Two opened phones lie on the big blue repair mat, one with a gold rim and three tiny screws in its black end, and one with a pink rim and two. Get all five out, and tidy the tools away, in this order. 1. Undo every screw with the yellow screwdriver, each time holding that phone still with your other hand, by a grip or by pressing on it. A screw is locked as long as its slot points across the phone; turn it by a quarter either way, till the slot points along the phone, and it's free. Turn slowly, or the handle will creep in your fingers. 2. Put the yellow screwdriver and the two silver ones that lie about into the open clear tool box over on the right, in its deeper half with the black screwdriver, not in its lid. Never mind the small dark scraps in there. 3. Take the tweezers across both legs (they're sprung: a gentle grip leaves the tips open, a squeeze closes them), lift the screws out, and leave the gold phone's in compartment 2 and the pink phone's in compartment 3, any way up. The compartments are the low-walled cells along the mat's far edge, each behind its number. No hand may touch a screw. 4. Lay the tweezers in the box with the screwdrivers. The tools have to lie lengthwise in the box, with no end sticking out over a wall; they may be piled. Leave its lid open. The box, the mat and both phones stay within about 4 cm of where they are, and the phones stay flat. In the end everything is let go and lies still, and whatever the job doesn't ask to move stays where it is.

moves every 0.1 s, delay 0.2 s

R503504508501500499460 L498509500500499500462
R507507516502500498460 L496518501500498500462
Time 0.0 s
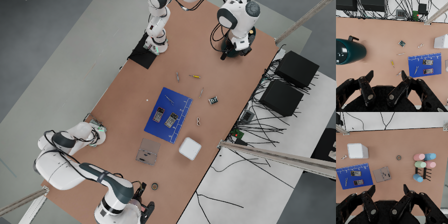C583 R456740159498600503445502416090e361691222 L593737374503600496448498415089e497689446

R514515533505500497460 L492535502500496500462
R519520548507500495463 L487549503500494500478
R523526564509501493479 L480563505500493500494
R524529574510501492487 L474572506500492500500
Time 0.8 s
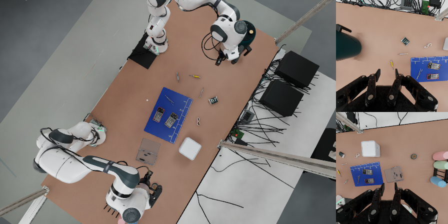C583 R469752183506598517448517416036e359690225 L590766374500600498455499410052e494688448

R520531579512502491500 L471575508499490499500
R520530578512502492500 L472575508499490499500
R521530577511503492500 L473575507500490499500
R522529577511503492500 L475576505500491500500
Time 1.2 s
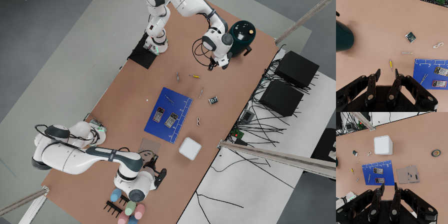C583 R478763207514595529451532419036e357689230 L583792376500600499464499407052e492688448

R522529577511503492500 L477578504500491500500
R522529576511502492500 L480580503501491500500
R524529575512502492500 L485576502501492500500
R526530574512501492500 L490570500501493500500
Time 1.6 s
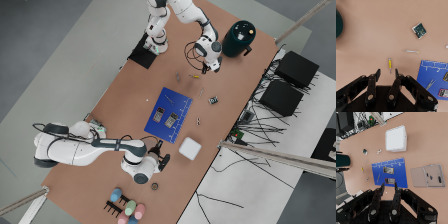C583 R487773230522589539453545424036e358690232 L575815379500600499473499404052e495689445

R529534572512500491500 L495558498501495499500
R531537570511500491500 L499547497501497499500
R530540561510500492500 L501534497
R528541553510500493500 L502524498
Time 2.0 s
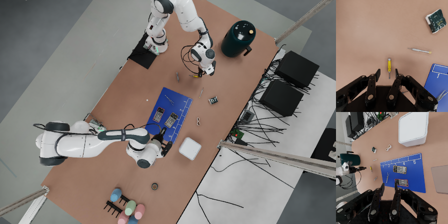C583 R494782253529582550456558431036e362691234 L571837380499600500479500402052e505692440

R525536540508500494500 L504512498
R522532530507500495500 L504504498
R519521522505500495500 L505499498
R518512517505500496500 L505498498
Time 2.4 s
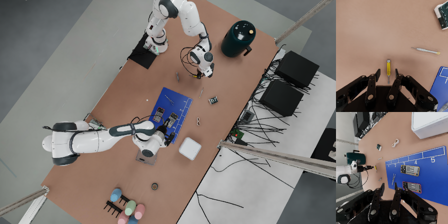C583 R501795269534575557460566437036e371694233 L570845379498600500480500402052e511695436

R515503512503500496500 L504498498
R512497508502500497500 L504498498
R509495506502501497500 L504498498
R508494506 L504498498
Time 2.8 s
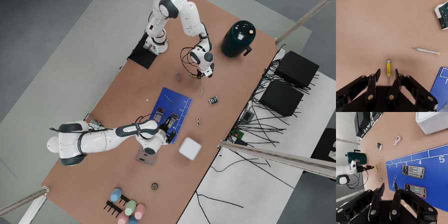C583 R504801273535572559461569439036e377696232 L571845379498600500480500402052e511695436

R507495506 L504498498
R506495505 L504498498
R506496505 L503498498
R506496505 L502499498
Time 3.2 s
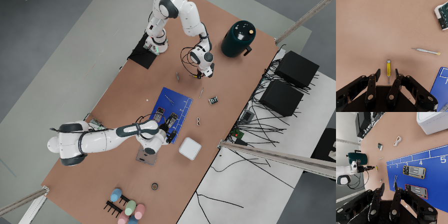C583 R504801273536572560462570439036e377697232 L571845379499600500480500402052e511695436

R506496505
R506496505
R506496505
R505496504
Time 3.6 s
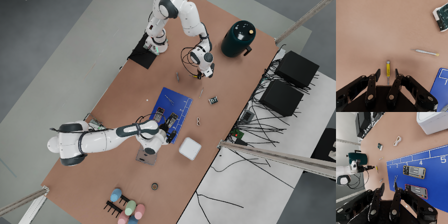C583 R504800273536572560462570440036e377697232 L571844379500600500480500402052e511695436

R504498503
R502499502
hold
hold
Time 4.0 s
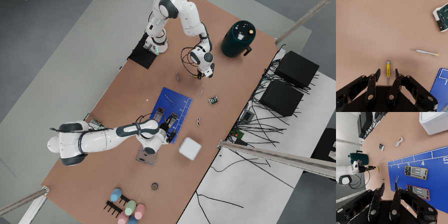C583 R505799274537571560463571440036e377697233 L572844379500600500480500402052e511695436

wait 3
L500504501500500500482
L500508501500500500482
L500514501500500500482
L499519501
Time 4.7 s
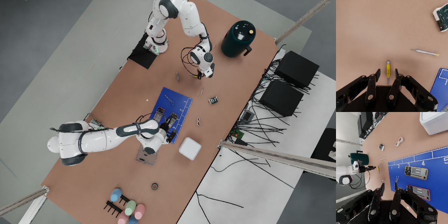C583 R506799274537571560463571440036e377697233 L572844379500600500480500402044e511696436

L499523501
L499524500
L499521500
L499517499
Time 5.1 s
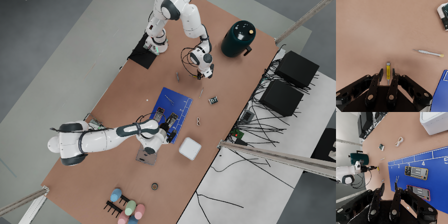C583 R506799275537570560463571440036e377697233 L572849379500600500480500402034e514697434

L500510499
L501506498
L502503498
L502502498
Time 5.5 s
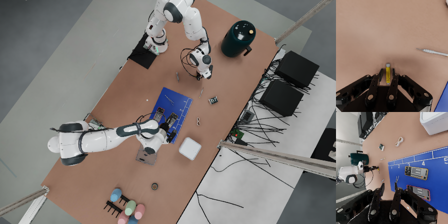C583 R506799275537570560463571440036e377697233 L571855379500600500480500402034e517700432

L501501499
hold
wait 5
L501501499500500500466
L501501499500500500466
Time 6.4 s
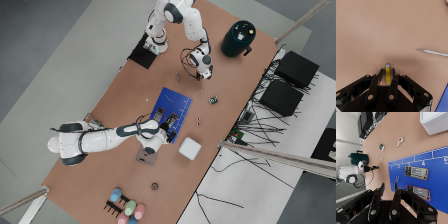C583 R506799275537570560463571440036e377697233 L571855379500600500480500402034e517700432

L501500500500500500466
L500500500500500500481
L500500500500500500486
L500500500500500500486
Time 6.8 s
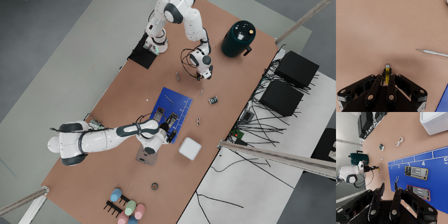C583 R506799275537570560463571440036e377697233 L572855379500600500480500402014e518700431

L500500500500500500486
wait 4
L500497500
L500495500
L500490500
L500484500
L499475501
L497466502
L494448502500501501490
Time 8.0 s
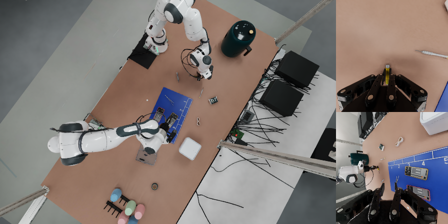C583 R506799275537570560463571440036e377697233 L573854378501600500480500402014e516699432

L491433501499501502490
L479428481494503505490
L468430464490506508490
L458445446487508509490
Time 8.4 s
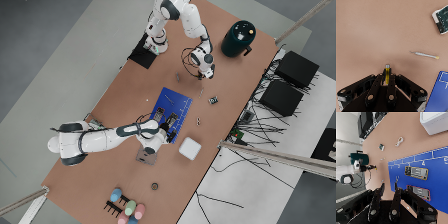C583 R506799275537570560463571440036e377697233 L573844376501600499480499402014e512696435

L453461435485509510490
L451473429485510510490
L451479425485510510490
L452481423484510510490
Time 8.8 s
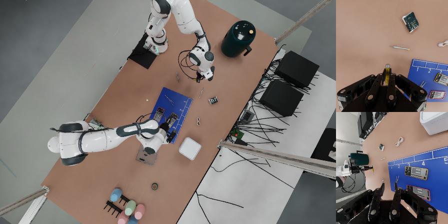C583 R506799275537570560463571440036e377697233 L563828359494599486475485404014e502692438

L453481420484510510490
L455482419483510510490
L457482417483509509490
L458483416482509509490
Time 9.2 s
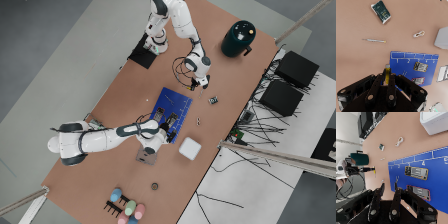C583 R506799275537570560463571440036e377697233 L549822336485595472469469410014e502693434

L459483415481508508490
L459482414480508508490
L459482414480508507490
L462482419482507506490
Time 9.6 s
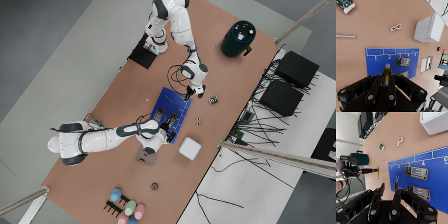C583 R506799275537570560463571440036e377697233 L535817313475588459465452419014e505696428

L465482425483506506490
L472484436485505505490
L477485446486504505490
L484488459489503504490
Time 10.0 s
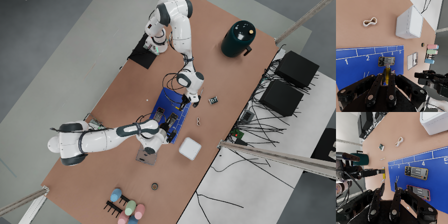C583 R506799275537570560463571440036e377697233 L523813291468579448463439430014e510701420

L488489468490503503490
L493490479493502502490
L495490486494501502490
L497490491495501502490
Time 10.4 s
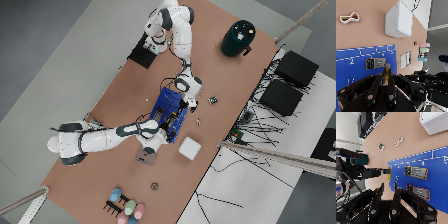C583 R506799275537570560463571440036e377697233 L519811280465574443463433436014e513706416

L497490493496501501490
L497491494496501501490
L496491495496501501490
L496491495496501501490
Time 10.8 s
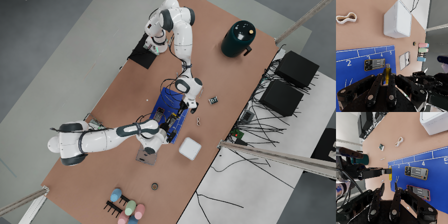C583 R506799275537570560463571440036e377697233 L519811278464573442463432437014e514707415

L496491495496501501490
L496492495496501501490
L496492495496501501490
L497493496497500501490
L498493497
L499494497
L499494497
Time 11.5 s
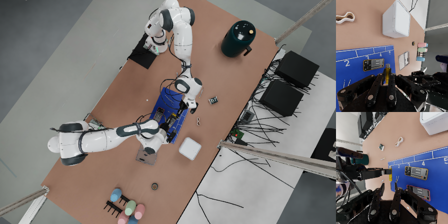C583 R506799275537570560463571440036e377697233 L518810278464572441463431438014e514707415

L499494497
L499494497
L499494497
L499495498
L499497499
L500498501
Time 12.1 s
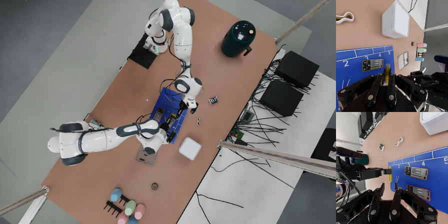C583 R506799275537570560463571440036e377697233 L518810277464571440463430439014e513707415

hold
hold
hold
hold
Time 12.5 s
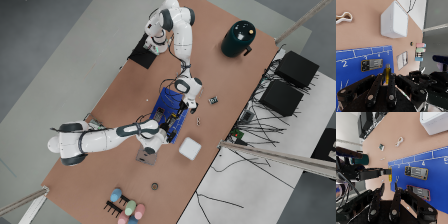C583 R506799275537570560463571440036e377697233 L518809276463571440463429440014e514707415

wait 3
L499501502
L499501502
R503502502 L499501502
R506505505
R509510510
R512516513
R516521516
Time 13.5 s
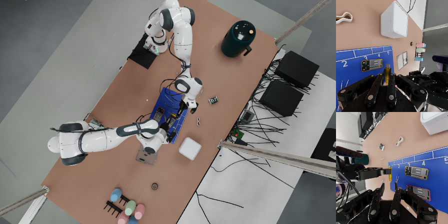C583 R506800275537570560463571440036e378697233 L518809277463571440463429440014e514707415

R518523517
R517519514
R516513511
R514508508
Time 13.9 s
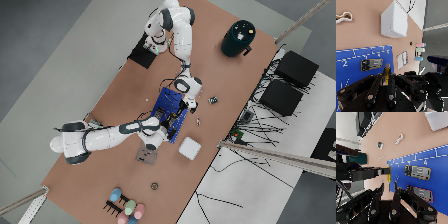C583 R507805279536571560463570439036e381699233 L518809277463571440463429440014e514707415

R513504506
R512504506
R511504507
R510504506
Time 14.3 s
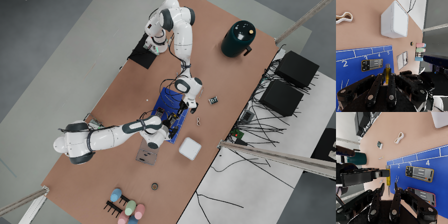C583 R509808281536571560462570439036e384701233 L518809277463571440463429440014e514707415

R509503505
R509502504
R508501503
R507501502
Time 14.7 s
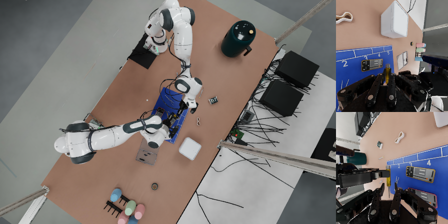C583 R510808282536571560462570439036e385701233 L518809277463571440463429440014e514707415

R506501501
R505501501
R505500501
R504500501
R504500501
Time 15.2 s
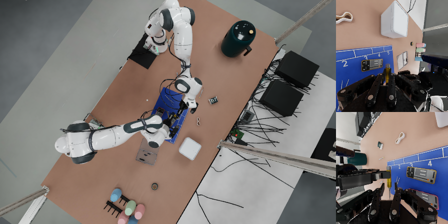C583 R510809282537571560463570440036e386702233 L518809277463571440463429440014e514707415

R503500501
R503500501
R503501500
R503501500
R503501500
R503500500
R503500500
R502500500
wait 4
R501500500500500500464
R501500500500500500464
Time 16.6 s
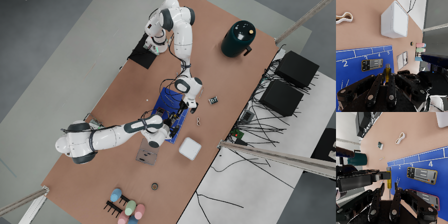C583 R511809283537571560463571440036e386702233 L518809277463571440463429440014e514707415

R501500499500500500464
R501500499500500500480
R500500499500500500486
R500500499500500500486
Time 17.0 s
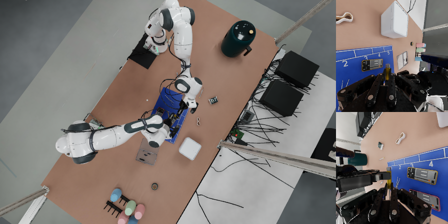C583 R511809283537571560463571440014e386702233 L518809277463571440463429440014e514707415

R500500499500500500486
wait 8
L500500499500501500522
L500500499500501500522
L500500499500501500522
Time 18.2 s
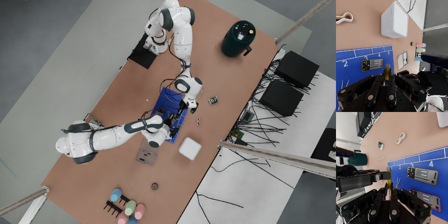C583 R511809283537570560463571440014e386702233 L518809277463571440463429440014e514707415

L500500499500500500515
hold
R499500502 L502500499
R499500502 L502500499
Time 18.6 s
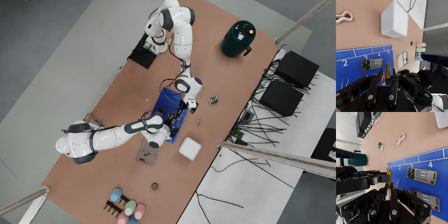C583 R512809282538571560463571440014e386702233 L517809277463571440463429440036e514707415

R499500502 L502500499
R499500502 L502500499
L502500499
L502500499
L502500499
L503497501
L504495503
L507490508
L508486512
R500500500499497499490 L509482519499503498508
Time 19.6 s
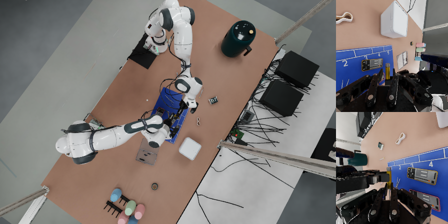C583 R511809282538570560463571440014e386702233 L518808277463571440463429440036e513706416

R500500500498496497490 L509479524498505496508
R500500500495490493490 L507478527495512490508
R500500500492486489490 L505477529492517486500
R500500500488478482490 L500480528488525479500
